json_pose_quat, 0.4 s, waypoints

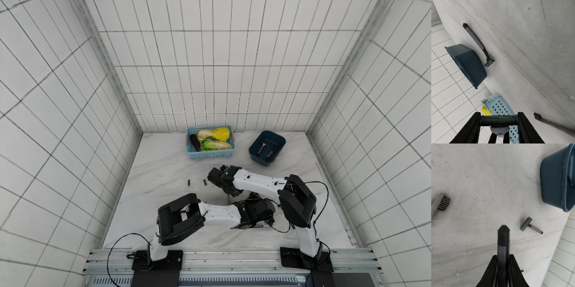R 307 -66 90, 48 -41 -77, 42 -67 62, 12. L 243 -113 86, 76 -29 -58, -34 59 -73, 38. Camera -118 61 892, 65 0 -76, 0 -100 -1
{"right": {"position": [0.307, -0.066, 0.090], "rotation": [0.286, 0.896, 0.290, 0.176], "gripper": 0.012}, "left": {"position": [0.243, -0.113, 0.086], "rotation": [0.335, -0.334, 0.825, -0.310], "gripper": 0.038}}

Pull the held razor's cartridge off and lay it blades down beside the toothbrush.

{"right": {"position": [0.313, -0.059, 0.090], "rotation": [0.275, 0.897, 0.287, 0.194], "gripper": 0.000}, "left": {"position": [0.210, -0.133, 0.085], "rotation": [0.316, -0.326, 0.832, -0.319], "gripper": 0.000}}
